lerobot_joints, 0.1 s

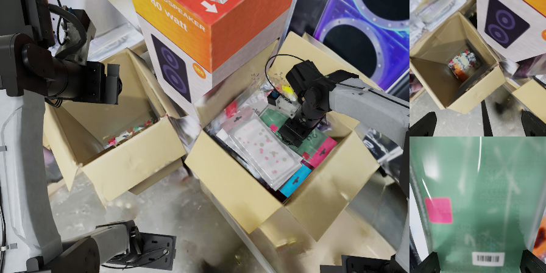R joints 30 124 90 -52 -2 -24, 358 -95 436, 3 6 -100, 81 -59 -1, 81. L joints 14 78 99 -83 7 12, 280 359 737, 48 0 -88, 0 -100 0, 92. Camera -3 101 1200, 39 7 -92, 11 -99 -3
{"right_j1.pos": 30.3, "right_j2.pos": 124.1, "right_j3.pos": 89.7, "right_j4.pos": -52.3, "right_j5.pos": -1.7, "right_j6.pos": -23.7, "right_grip.pos": 88, "left_j1.pos": 13.8, "left_j2.pos": 77.7, "left_j3.pos": 98.6, "left_j4.pos": -83.1, "left_j5.pos": 6.7, "left_j6.pos": 12.2, "left_grip.pos": 100}

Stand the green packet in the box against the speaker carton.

{"right_j1.pos": 30.3, "right_j2.pos": 122.1, "right_j3.pos": 95.2, "right_j4.pos": -59.9, "right_j5.pos": -1.8, "right_j6.pos": -23.8, "right_grip.pos": 74, "left_j1.pos": 13.8, "left_j2.pos": 77.7, "left_j3.pos": 98.6, "left_j4.pos": -83.1, "left_j5.pos": 6.7, "left_j6.pos": 12.2, "left_grip.pos": 100}
